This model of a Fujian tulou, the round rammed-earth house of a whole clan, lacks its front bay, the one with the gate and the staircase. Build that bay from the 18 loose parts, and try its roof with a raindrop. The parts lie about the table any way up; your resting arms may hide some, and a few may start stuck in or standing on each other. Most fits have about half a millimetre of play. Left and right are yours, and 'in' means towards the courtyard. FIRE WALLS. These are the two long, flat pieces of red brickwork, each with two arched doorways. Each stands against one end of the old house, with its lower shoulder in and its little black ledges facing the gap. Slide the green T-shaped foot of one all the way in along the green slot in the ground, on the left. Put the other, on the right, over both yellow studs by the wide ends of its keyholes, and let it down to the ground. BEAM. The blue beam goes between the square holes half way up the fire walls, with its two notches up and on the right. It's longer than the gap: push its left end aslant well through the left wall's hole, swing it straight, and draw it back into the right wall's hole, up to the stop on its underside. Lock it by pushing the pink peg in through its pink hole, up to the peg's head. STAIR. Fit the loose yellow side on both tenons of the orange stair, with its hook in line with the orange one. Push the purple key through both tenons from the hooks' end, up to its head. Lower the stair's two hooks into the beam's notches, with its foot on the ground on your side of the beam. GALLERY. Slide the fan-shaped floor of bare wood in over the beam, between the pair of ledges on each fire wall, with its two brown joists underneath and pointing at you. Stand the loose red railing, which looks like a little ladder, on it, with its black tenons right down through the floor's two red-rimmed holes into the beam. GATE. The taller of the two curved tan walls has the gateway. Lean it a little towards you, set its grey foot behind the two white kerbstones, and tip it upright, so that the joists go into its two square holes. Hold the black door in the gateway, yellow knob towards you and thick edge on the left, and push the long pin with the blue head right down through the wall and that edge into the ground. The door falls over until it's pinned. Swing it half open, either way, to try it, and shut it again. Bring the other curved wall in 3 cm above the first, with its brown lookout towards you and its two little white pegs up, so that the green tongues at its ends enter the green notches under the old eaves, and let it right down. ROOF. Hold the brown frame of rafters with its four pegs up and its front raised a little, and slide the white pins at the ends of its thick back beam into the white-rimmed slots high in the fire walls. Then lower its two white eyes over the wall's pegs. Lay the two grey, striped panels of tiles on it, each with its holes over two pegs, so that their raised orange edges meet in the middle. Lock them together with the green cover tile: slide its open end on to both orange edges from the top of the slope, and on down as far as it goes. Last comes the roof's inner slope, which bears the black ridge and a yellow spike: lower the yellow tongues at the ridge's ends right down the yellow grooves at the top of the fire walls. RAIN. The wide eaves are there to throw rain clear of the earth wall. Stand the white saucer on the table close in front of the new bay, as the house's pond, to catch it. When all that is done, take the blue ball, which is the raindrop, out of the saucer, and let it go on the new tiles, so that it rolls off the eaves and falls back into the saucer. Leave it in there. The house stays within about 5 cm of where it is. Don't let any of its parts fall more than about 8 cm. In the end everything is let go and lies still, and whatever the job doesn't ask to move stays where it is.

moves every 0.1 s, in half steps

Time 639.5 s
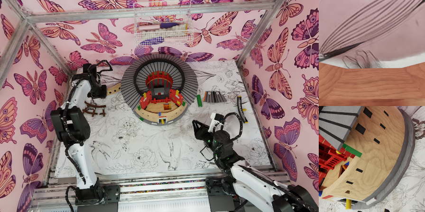C563 R540689324457534583571570508019 L411709372498597522600500509028

L500450511508500501490
L500452511508500501490
L499452515510500502490
L500456517510500502490
L500466511508500501490
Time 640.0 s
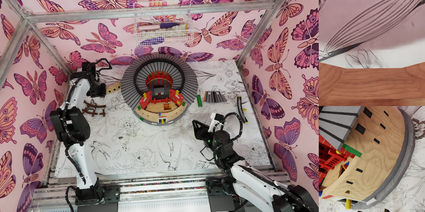C563 R540689324457534583571570508019 L411706373498597523600500509028

L500474506506500500490
L499482502
L499482502
L501486503
L500494500
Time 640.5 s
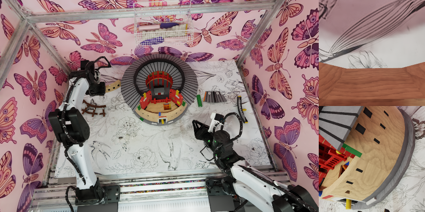C563 R540689324457534583571570508019 L411702373497597525600500509028

hold
L501508498
L501508498
L501508498
L500506500
L502504501
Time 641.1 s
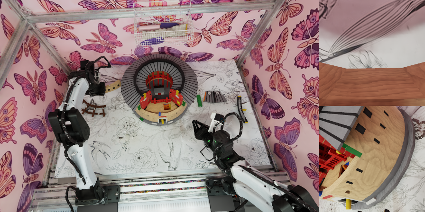C563 R540689324457534583571570508019 L411702373497597525600500509028

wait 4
L482492515510492508490
L462480528522486515490
L448468532528480521490
L436450534533476525490
L444434537535480526490
